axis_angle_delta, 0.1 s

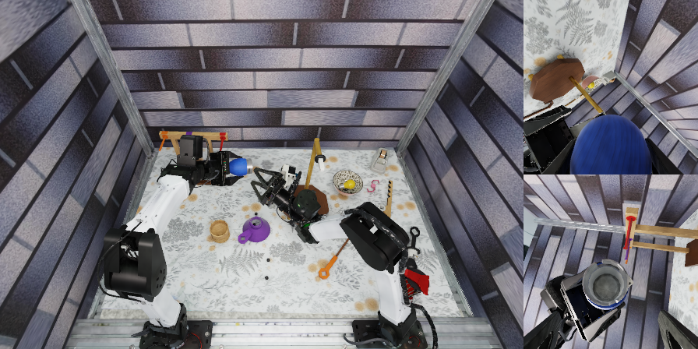R 408 78 221, 58 78 24, 20 15 -97, 91. L 436 133 242, 49 -73 -48, 73 4 69, 60. Camera -120 59 893, 63 0 -78, 0 -100 0

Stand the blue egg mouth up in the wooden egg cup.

right position: 0.0 0.0 0.0; rotation: 0.44 -0.84 -0.31 0.1; gripper: 8.9
left position: 0.1 0.1 -0.3; rotation: 0.63 0.57 0.53 0.5; gripper: 1.9
